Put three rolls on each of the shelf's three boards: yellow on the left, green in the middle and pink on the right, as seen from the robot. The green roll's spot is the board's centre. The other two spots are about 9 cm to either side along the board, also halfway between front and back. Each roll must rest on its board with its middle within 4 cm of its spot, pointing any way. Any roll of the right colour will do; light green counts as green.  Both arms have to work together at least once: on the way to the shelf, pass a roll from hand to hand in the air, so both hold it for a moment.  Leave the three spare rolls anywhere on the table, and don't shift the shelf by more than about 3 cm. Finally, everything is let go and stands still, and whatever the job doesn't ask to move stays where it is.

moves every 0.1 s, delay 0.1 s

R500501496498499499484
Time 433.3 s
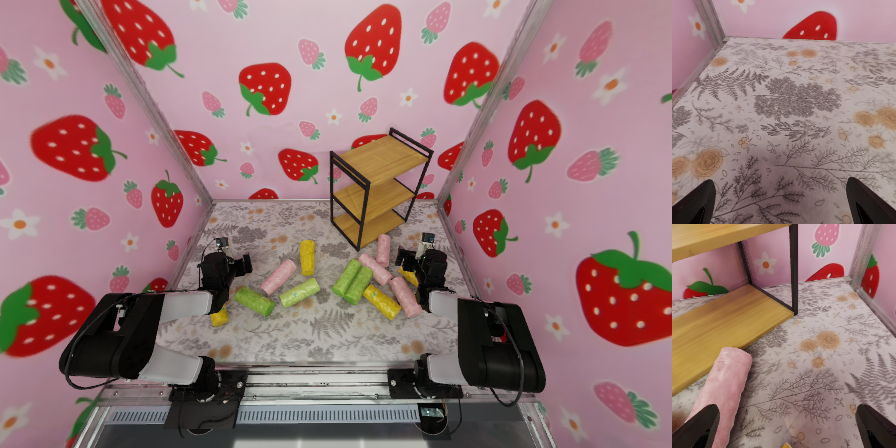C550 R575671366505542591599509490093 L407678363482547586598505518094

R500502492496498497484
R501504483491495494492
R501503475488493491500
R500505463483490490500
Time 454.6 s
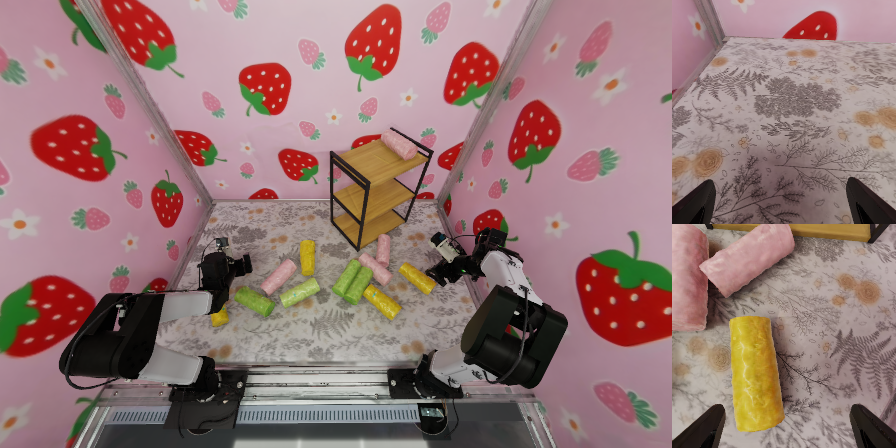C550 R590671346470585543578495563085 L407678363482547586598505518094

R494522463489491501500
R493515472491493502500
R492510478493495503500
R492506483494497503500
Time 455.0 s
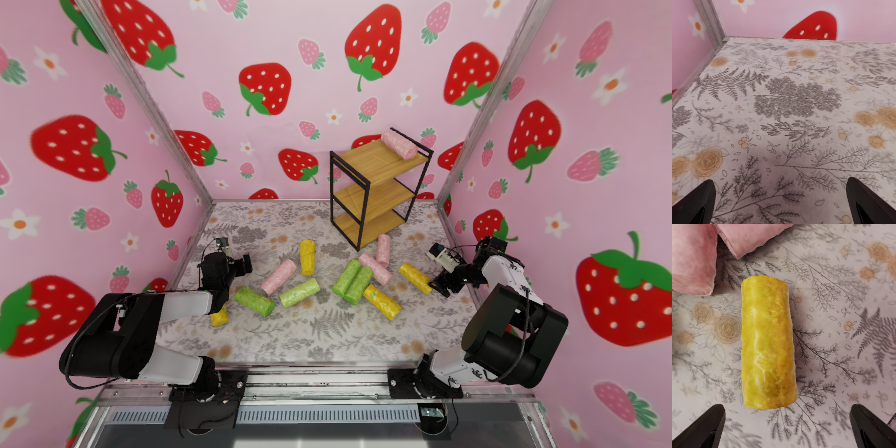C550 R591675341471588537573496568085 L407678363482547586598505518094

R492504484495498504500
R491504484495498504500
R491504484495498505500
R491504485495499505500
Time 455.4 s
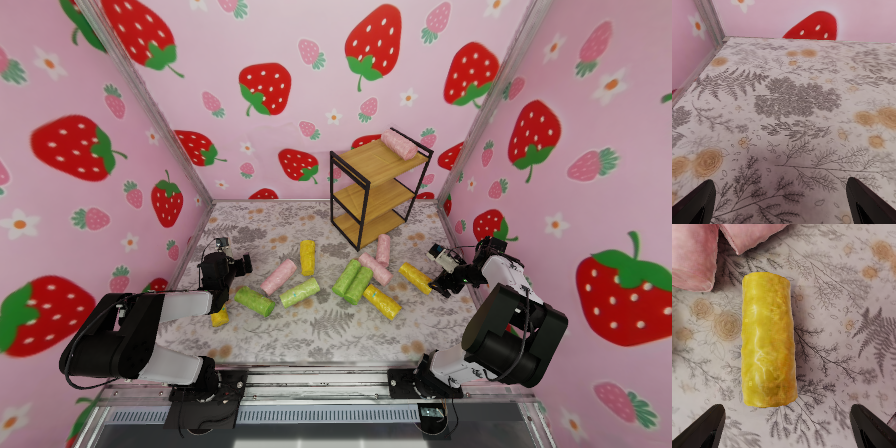C550 R591675341471588537573495568085 L407678363482547586598505518094

R491504485495499505500
R491503485495499505500
R491504485495499505500
R491503485495499505500
R491504485495499505500
R491504485495499505500
R491503485495499505500
R491503485495499505500
R491503485495499505500
R491504485495499505500
R491503485495499505500
R491503486495499505500
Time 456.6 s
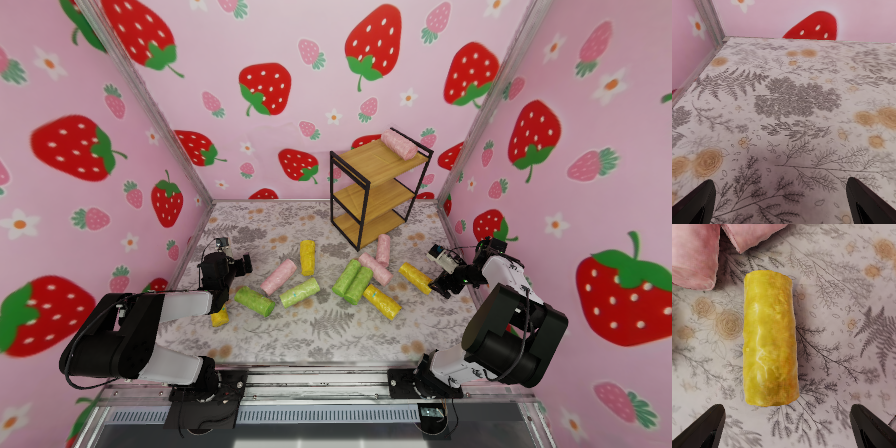C550 R591676340470589536573497569085 L407678363482547586598505518094

R492502488496499504500
R493502489496499504500
R493502490497499504500
R493502490497499504500
R493502490497499504500
R493502490497499504500
R492501489501498507500 L506499498499503500486
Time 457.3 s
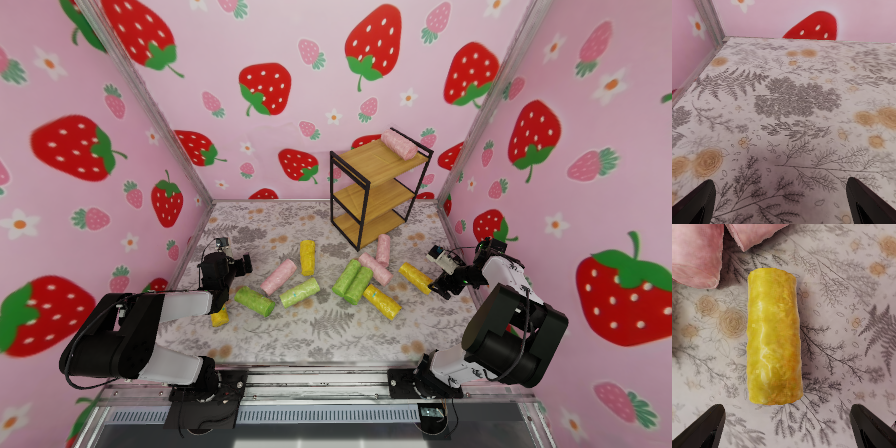C550 R591676340470589535572497569085 L407678363482547586598505518094

R492501488505498509500 L512498496498506501486
R490499487515496514500 L525495489495512501492
R489494490524494517500 L535492484493517502500
R489489494530493516500 L549491476490525503500
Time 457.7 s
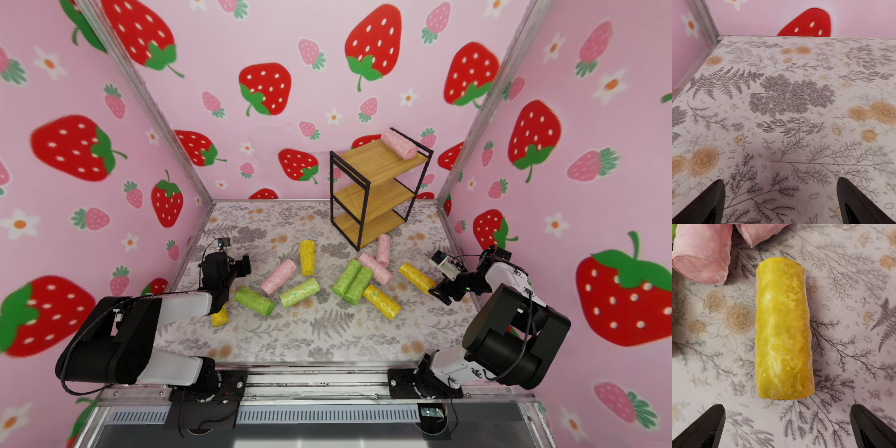C550 R591679335462583541573500568085 L412675362488549587599506511080

R488483498534493514500 L556496469487530504500
R486491503530493510500 L561501463484533505500
R487500507525494507500 L562502460482535505500
R488512512517495504500 L560502460481535506500
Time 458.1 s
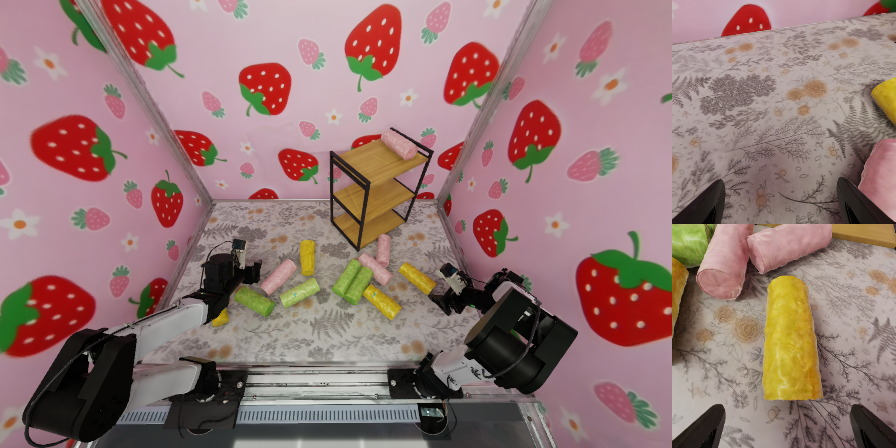C550 R589680334453566558571490570085 L430673353512557581597509479080

R490523514511497504500 L558502459481536507500
R491523514507498503500 L556506457480536508500
R491518514506499503500 L554509454479536509500
R493510512505500503500 L549511454479535510500
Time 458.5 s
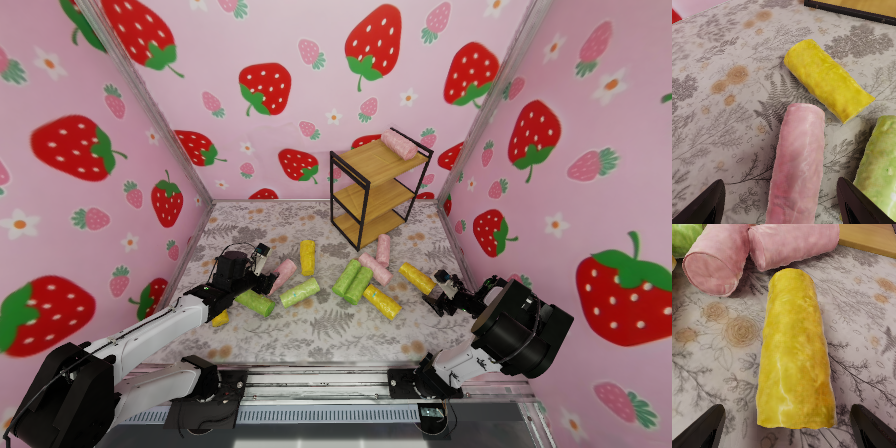C550 R588689337451563561569486571085 L449671343534570562583509445080

R493506509504500503500 L544514455479533511500
R493503505503500504500 L534515460482528510500
R492501503502500505500 L527513464484524509500
R491500501501500506460 L518509471488519506500
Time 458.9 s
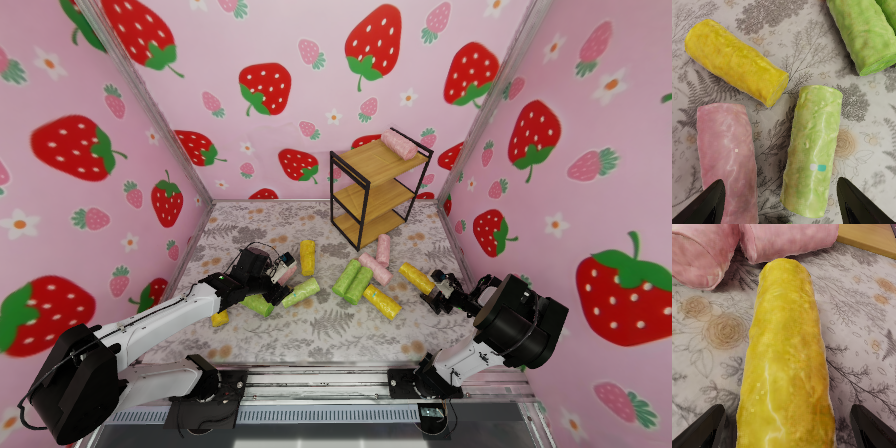C550 R588692339453562563569482570085 L462675333542583538562505422080

R490500499501500506460 L514506477490515505500
R489499498500500506460 L508503484493510503500
R489498497500499506468 L505501489495506501500
R489498497500499506471 L502499493497504500500
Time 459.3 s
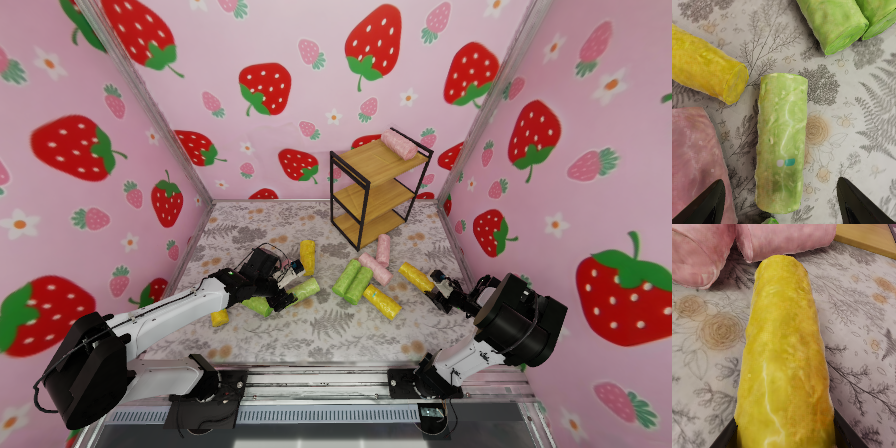C550 R588693340453561564570482569047 L465677329541587528554502416080

R490498497499499506471 L502499494498503500500
R490491498499499506471 L502498495498503500500
R490483498499499506490 L502498495498502500500
R491465500500499506490 L502498496498502499500
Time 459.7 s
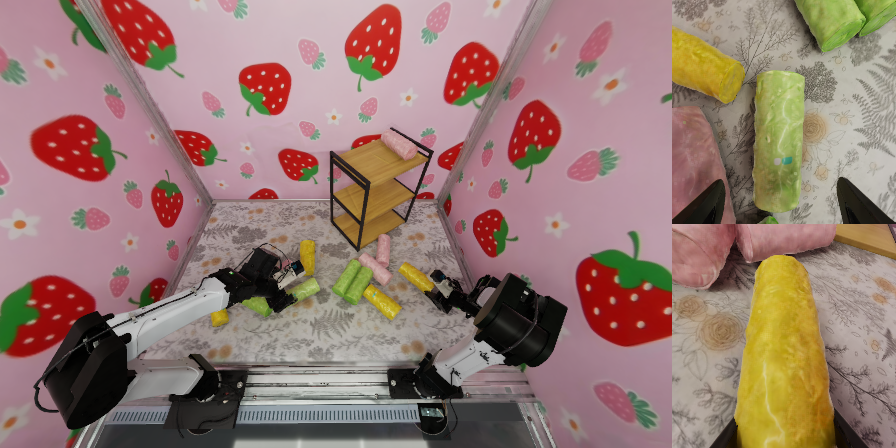C550 R588692340453561563570482569047 L465677329541587527553501415080

R492448503500499505490 L503498496
R488429510500499505490 L503498496
R481421513497499506490 L503498496
R473420513494499507490 L503498496
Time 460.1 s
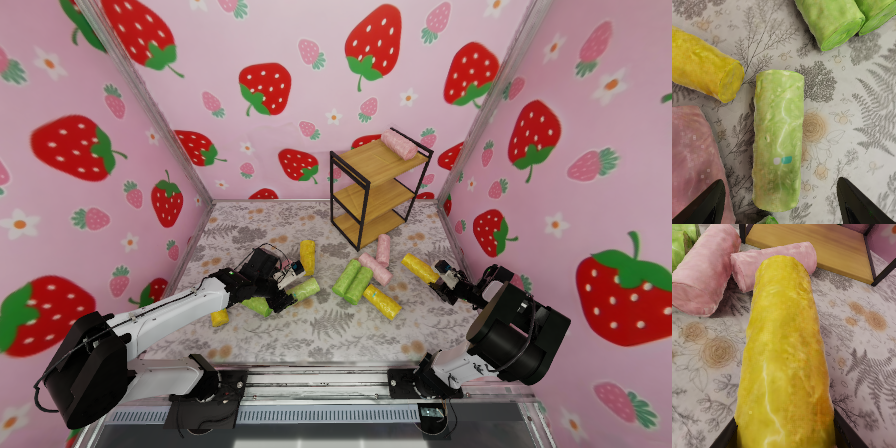C550 R588674345454560565568477570047 L465677329541587527553501415080

R470422512491501508490 L503498496
R469425510490503509490 L502498496
R470426508490505508490 L502498497
R471425507491506507490 L502498497
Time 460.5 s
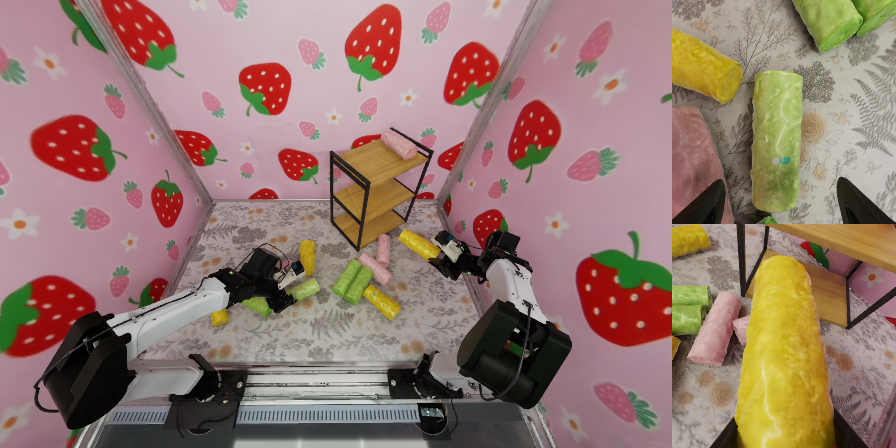C550 R581649353452561563567480571047 L465677328542587527553501415080

R472424507492507507490 L502498497
R473424507494507507490 L502498497
R474425506495508507490 L501498497
R476431505495508507490 L501498498
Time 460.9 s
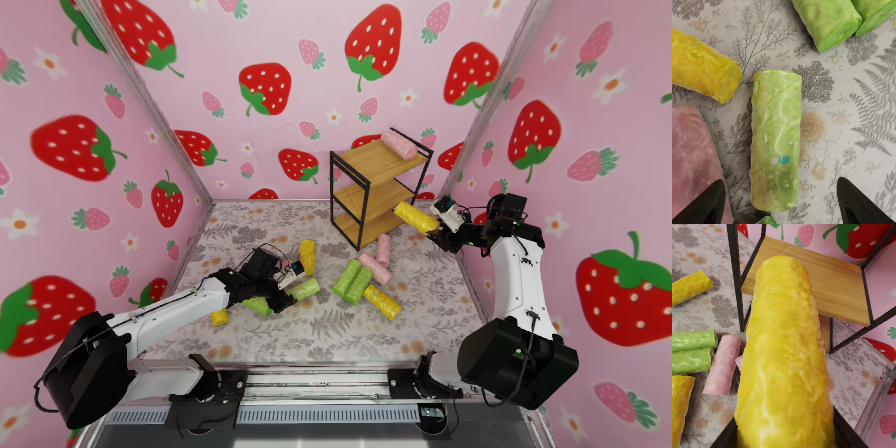C550 R573622360454560566570479568047 L466677328542587526552500415080

R478437506495509507490 L501498499
R481450503495508507490 L501498499
R484458501496508507490 L501498500
R488471498496506506490 L501498500
